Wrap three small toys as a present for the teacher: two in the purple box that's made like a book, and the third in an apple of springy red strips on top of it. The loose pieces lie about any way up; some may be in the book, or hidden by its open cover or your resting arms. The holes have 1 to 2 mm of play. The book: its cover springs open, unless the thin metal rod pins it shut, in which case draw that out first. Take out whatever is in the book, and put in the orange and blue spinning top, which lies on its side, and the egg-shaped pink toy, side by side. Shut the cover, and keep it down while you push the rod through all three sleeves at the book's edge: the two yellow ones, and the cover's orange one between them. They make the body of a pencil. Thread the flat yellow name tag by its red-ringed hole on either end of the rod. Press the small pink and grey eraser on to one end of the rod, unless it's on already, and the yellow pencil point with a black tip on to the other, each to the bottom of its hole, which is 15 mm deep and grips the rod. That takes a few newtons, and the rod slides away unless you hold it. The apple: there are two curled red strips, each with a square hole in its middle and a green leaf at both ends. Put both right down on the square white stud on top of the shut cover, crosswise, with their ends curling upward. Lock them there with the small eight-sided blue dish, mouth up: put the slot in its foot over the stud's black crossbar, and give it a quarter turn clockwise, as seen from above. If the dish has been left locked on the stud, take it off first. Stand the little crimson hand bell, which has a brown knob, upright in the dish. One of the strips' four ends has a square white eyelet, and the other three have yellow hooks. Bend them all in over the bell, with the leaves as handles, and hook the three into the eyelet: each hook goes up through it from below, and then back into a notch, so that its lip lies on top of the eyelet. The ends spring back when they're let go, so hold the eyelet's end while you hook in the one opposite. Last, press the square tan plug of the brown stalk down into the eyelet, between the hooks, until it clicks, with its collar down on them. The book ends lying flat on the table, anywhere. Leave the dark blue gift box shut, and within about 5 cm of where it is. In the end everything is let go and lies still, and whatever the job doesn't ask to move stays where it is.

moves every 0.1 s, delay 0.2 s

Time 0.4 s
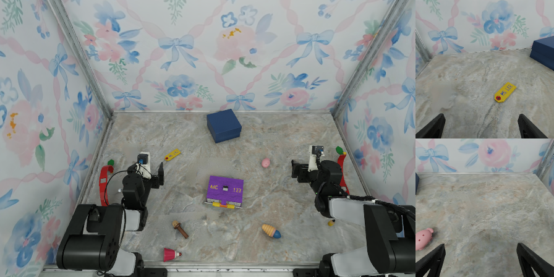C552 R593693380500539592600501500078 L446693374509523597599507489079

R487470492492500500482 L525502485495521510490
R475477486488500500482 L527502484496524510491
R476487486488500500491 L522501488497519508495
R474499484486501500487 L521500489498519508491
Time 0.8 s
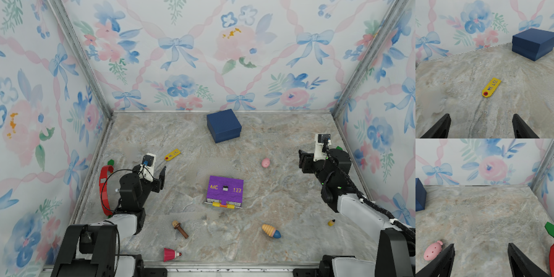C552 R590682379499542591600500501053 L452694370524529593595514471066

R475509481484503500487 L521498489499519508491
R468511480484503500493 L522496489500519508495
R466507480485504501487 L523495489501520507491
R468505481484505500487 L524496488501521507491
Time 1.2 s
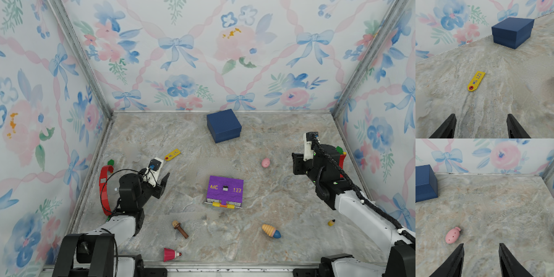C552 R579683374496556583600501504040 L457696366537535586587519455058

R469505481484506500493 L525497488501521507494
R469507480483506499487 L525496488501521507490
R469508478483506499487 L525496487501521507491
R471509478483506499493 L524496487501521507495
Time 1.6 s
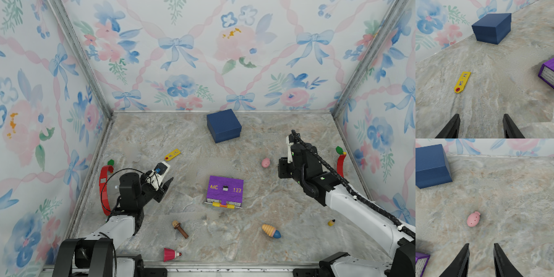C552 R565685369495567574600502505022 L462697362547540579577524441045

R471510477483506499491 L526498485500522507491
R471511477483506498491 L526499485500522507491
R471511477483505498500 L525499485500522507495
R471512476483505498496 L525500484500522506491
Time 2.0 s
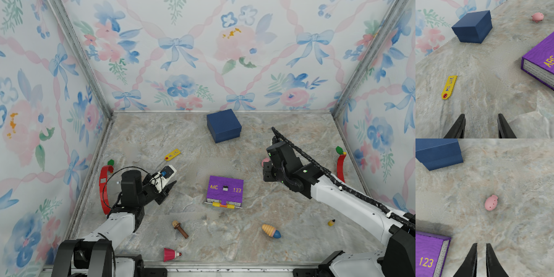C552 R552688363496579561600503504004 L468698359557545569564528429032

R471512476483505498500 L525502483499522506491
R470513476483504498500 L525504482498522506495
R469515475483504498500 L526505481498523507492
R469517474482503499500 L526505480498524507492
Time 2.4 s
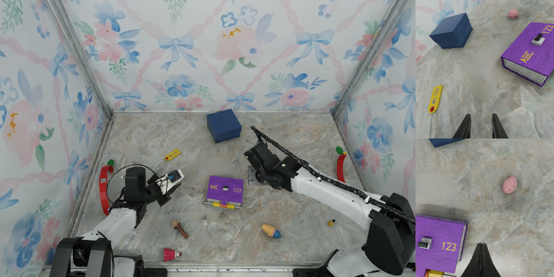C552 R540692358498587549600502502000 L474700356565550558548532418024

R476514476485503499500 L523503482498521505500
R477516477485503499500 L523505480497521506500
R477515478485502499500 L523505480497522506500
R479514480487502499500 L522504481497520504500
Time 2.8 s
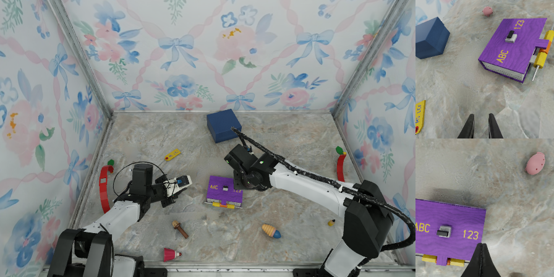C552 R531697353498593536600502500000 L480702352570556545530534411017

R489509484490501498500 L521505481497520504500
R498503487493501498500 L520506480496519504500
R502499491496501498500 L520505481496519504500
R502499493497501498500 L517504483497516503500
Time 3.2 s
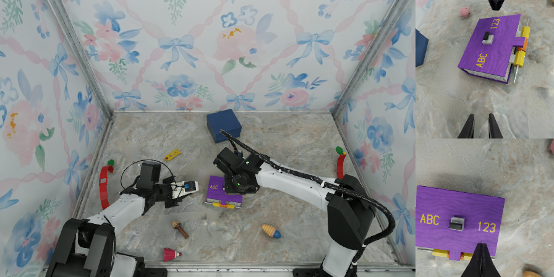C552 R525701350498596528600502499000 L485705348572563531511534406017

R502499494497500498500 L514503484497514502500
R502499494497500498500 L512503486497512501500
R501500495 L511502488497510501500
R501501496 L510501489497510500500
